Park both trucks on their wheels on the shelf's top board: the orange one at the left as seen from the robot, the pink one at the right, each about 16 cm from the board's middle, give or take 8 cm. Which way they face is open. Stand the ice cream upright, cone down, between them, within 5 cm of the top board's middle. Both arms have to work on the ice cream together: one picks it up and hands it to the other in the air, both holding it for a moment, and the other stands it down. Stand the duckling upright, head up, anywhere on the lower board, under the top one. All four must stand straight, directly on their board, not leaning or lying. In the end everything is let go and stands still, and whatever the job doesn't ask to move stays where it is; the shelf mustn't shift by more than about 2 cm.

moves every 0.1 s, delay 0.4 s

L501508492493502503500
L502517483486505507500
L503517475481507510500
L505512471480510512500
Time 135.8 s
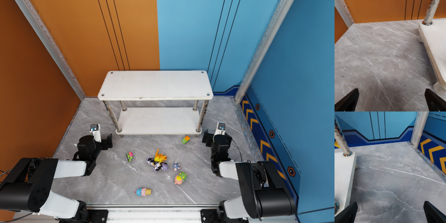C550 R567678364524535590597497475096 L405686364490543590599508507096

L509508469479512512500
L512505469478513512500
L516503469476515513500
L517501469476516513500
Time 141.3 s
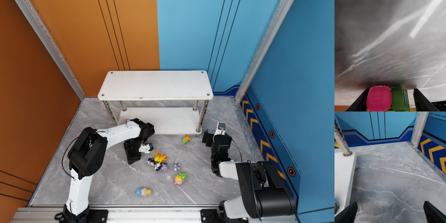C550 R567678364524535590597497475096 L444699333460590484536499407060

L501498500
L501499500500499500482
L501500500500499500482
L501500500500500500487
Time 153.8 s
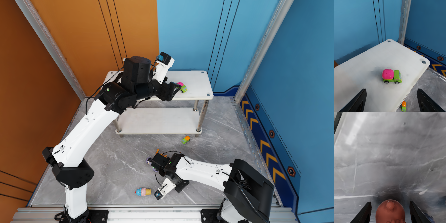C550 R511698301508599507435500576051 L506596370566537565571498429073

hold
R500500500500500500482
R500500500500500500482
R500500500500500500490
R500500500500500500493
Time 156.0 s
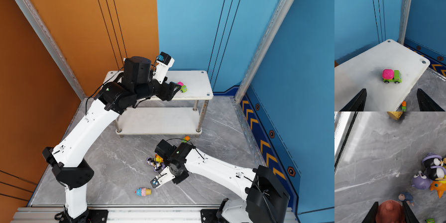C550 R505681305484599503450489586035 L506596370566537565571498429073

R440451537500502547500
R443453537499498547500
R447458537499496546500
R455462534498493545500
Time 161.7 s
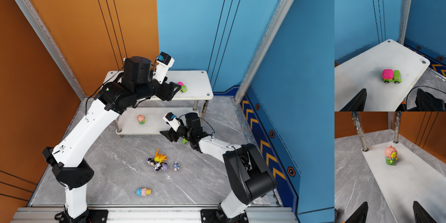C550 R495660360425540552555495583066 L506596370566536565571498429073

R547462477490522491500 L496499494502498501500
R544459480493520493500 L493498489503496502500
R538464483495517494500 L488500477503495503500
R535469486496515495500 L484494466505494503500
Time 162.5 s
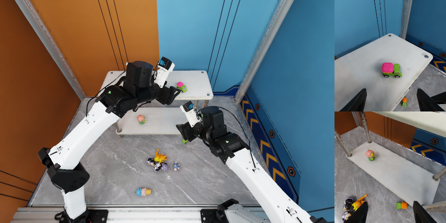C550 R516633348454555570582496557066 L505602365563541566572501431073

R510489496502504499500 L497541481498498491500
R509488496503503499500 L503549487496499489500
R508486497504503500500 L510557496495501488493
R508486497504503500500 L516560500495502488493
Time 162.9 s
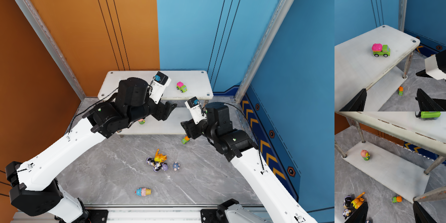C550 R520630348459557571585495553066 L501607351562541567572502431073

R506486497504502500500 L522560506497504489491
R504489498503501500500 L526562512499505491495
R502495499 L530571516500506496493
L529578516501507501495
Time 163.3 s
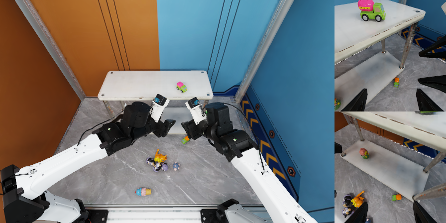C550 R521629347460557572586495551066 L502631348564544564573494431067

R500503500 L524573514503506503493
R500502500 L521567512505506505500
R499502501 L516555508505506506500
L515547505506506506500
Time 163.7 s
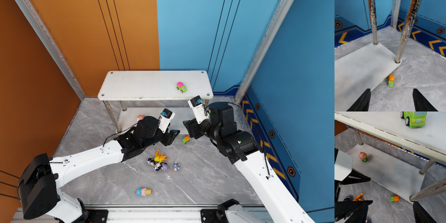C550 R522626347461555574586494550066 L511655351568545558568490428059

L511536500504505505500
L509528499503504504500
L505516498502503503500
L504507498502502502500
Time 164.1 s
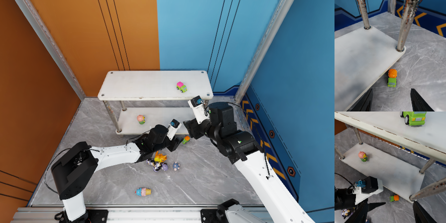C550 R522626347461555574586494550066 L516677355567549555565495424055

L503502498
L503501498
L503502498
L502502498
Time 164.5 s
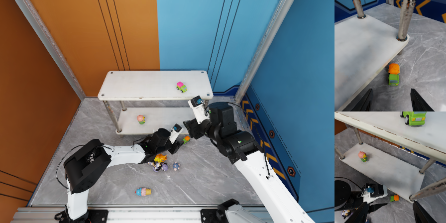C550 R522626347461555574586494550066 L517684355567551554564498423055

L502502498
L501503499
L500503500
L499502501
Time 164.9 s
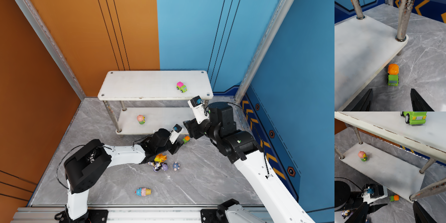C550 R522627347461555574586494550066 L518683355567550554563499422055

hold
hold
hold
L505503504501502499500
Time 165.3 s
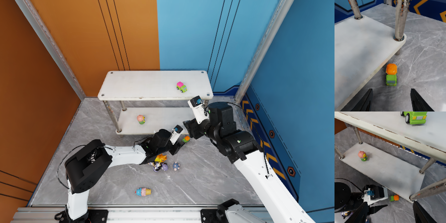C550 R522627347461555574586493550066 L518684354567551554563500422055

L511508508502504498500
L514518512501503498500
L515526512
L512526510
L510522509499501500500
L507514507
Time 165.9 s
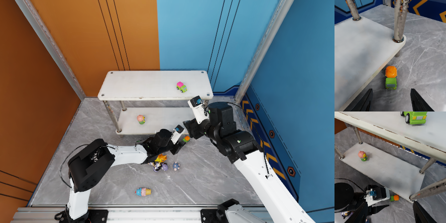C550 R522627347461555574586493550066 L521686356569549553561500421055

L505509506
L502505503500501499489
L500504502500501500489
L499502501500501500493
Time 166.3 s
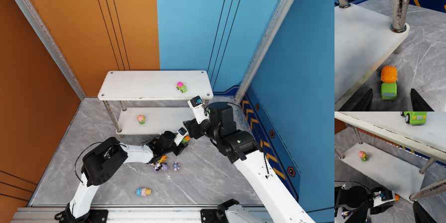C550 R522627347461555574586493550066 L525696358569551552560500420055

hold
L499501501
L499501501
L498502501499500500491
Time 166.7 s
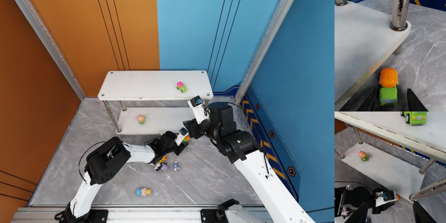C550 R522627347461555574586493550066 L526696359569550552560500420045

L498501502499500500491
L498501501499500500494
hold
hold
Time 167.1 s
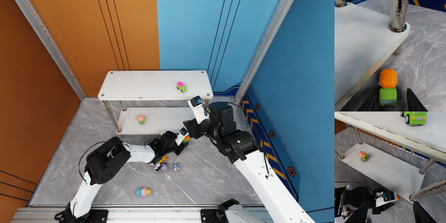C550 R522627347461555574586493550066 L526696359570550552559500420040

hold
L500501499500500500482
L500501499500500500482
L500501499500500500489
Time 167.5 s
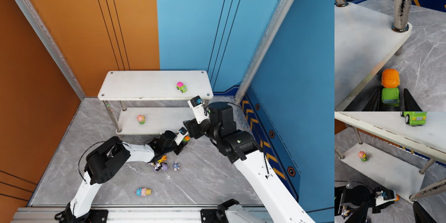C550 R522627347461555574586493550066 L526696359570550552559500420035

L500501500500499500491
L500501500500500500491
L500501499500500500491
hold
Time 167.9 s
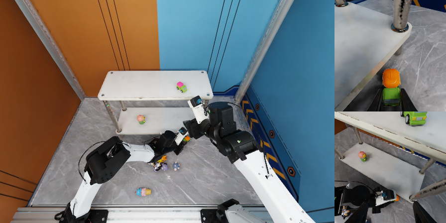C550 R522627347461555574586493550066 L526696360570550552559500420027

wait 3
L497497494498499503490
L494492488497498505490
L487479476496498508490
L481467464495499510490
L471453452496502511490
L464441448498504509490
L455434457500504506490
L451433466502504505490
L451433479503503502490
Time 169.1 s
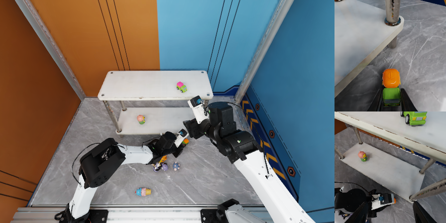C550 R522627347461555574586493550066 L522691351566557549558501419027

L451434487504503499490
L449435496504502498490
L450436498505502497490
L452437498505503496490
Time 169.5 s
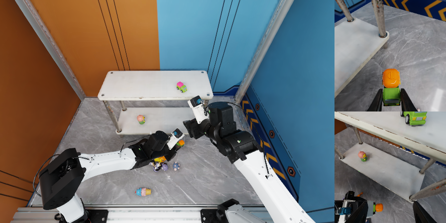C550 R522627347461555574586493550066 L511667339568555548555504417027

L454433497506503495490
L455428499507502495490
L455424499508502494490
L454427502506500495490
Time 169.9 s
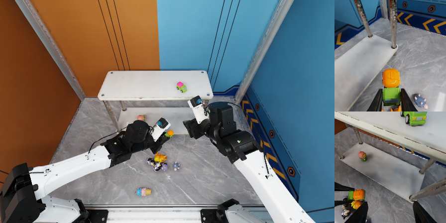C550 R522627347461555574586493550066 L496647342570549552557506418027

L452434504504499497490
L452442513500497499490
L452448521497495500490
L455461534493493501490
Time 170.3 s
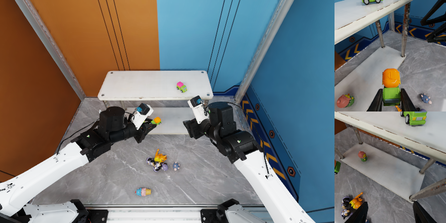C550 R522627347461555574586493550066 L482624346572539558560508420027

L458478543489492502490
L460497548486491503490
L459505549485491502490
L463506544489492501490
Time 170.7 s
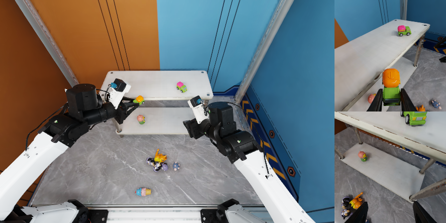C550 R522627347461555574586493550066 L466602358567533566568509427027

L466503540493494499490
L477508526496496499490
L486512516
L495515503497500500490
